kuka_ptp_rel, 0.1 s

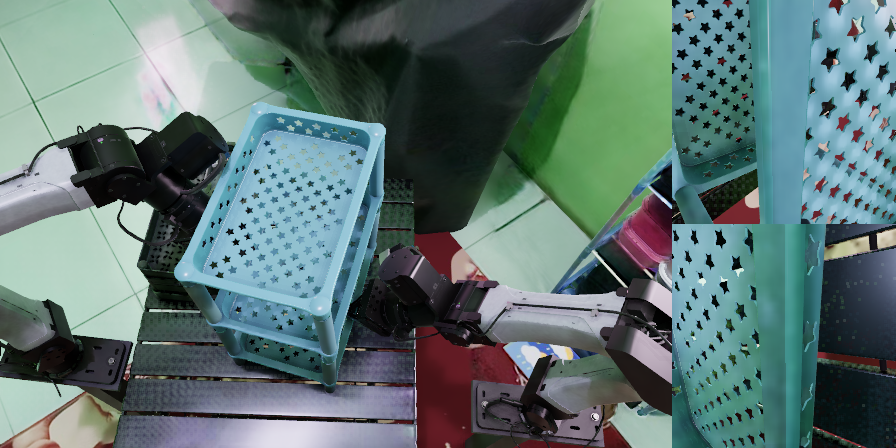R joints 65 76 30 0 -10 79, 116 -82 69, 13 69 -71, -13 -70 -70, 11. L joints -55 82 80 -61 26 -52, 132 82 234, -12 -59 -80, -13 -79 60, 12. Camera -216 -87 984, 48 5 -88, 11 -99 0

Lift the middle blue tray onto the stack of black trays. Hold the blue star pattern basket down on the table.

R: PTP_REL {A1 -0.03, A2 0.00, A3 0.00, A4 -0.01, A5 -0.05, A6 -0.04}
R: GRIP(0.0)
L: PTP_REL {A1 0.01, A2 -0.05, A3 -0.06, A4 0.00, A5 0.00, A6 0.01}
L: GRIP(0.0)
